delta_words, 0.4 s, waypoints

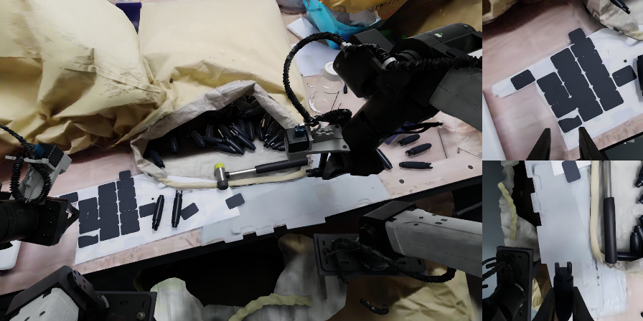R 156 418 252, -27 96 -3, -10 0 100, 17. L -312 459 185, 5 89 45, 99 3 -16, 28. Camera 553, 0 84 55, 100 -1 0

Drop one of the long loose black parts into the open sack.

R left 55 down 4 near 34 tipaway 1 cw 3 tipleft 1 close 17 L right 5 up 4 away 10 tipaway 3 cw 1 tipright 2 open 1
